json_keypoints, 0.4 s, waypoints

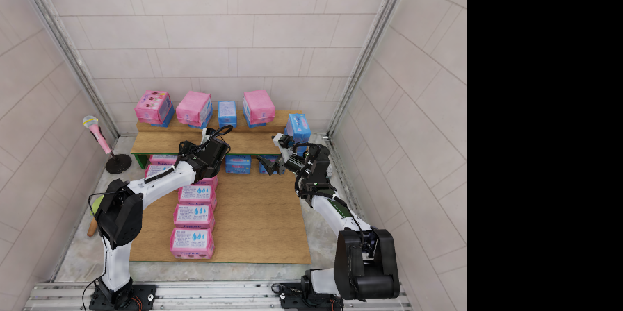R 404 -177 283, 67 74 -5, -73 65 -22, 92. L 476 111 208, 81 51 -30, -17 68 71, 81. Camera -105 -59 860, 64 0 -77, -1 -100 -1
{"right": {"points": [323.2, -266.2, 288.5, 444.5, -213.5, 295.3, 362.5, -141.0, 270.4]}, "left": {"points": [379.5, 49.6, 244.3, 467.7, 145.5, 244.4, 484.6, 76.6, 172.2]}}

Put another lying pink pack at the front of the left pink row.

{"right": {"points": [323.0, -266.2, 288.6, 444.5, -213.6, 295.4, 362.1, -140.8, 270.5]}, "left": {"points": [391.3, 9.8, 263.9, 488.0, 90.8, 296.0, 499.3, 51.1, 204.1]}}
